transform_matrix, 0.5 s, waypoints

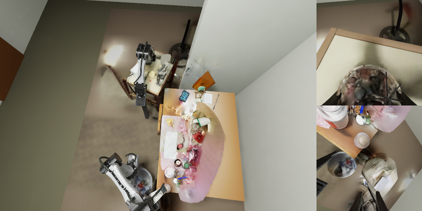R 192 -447 214, 34 -8 -94, 63 -72 29, 21. L 41 806 -99, 7 77 -63, 100 -9 -1, 65. Camera 193 -210 1236, -3 33 -94, 100 8 0
right matrix: 0.695 0.634 0.340 0.192 0.692 -0.718 -0.075 -0.447 0.196 0.287 -0.938 0.214; gripper: 0.021
left matrix: 0.065 0.996 0.067 0.041 0.628 -0.093 0.773 0.806 0.776 -0.008 -0.631 -0.099; gripper: 0.065

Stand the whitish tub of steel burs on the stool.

right matrix: 0.694 0.634 0.341 0.192 0.693 -0.718 -0.074 -0.447 0.198 0.288 -0.937 0.214; gripper: 0.020
left matrix: 0.064 0.996 0.068 0.041 0.625 -0.093 0.775 0.807 0.778 -0.007 -0.628 -0.104; gripper: 0.059
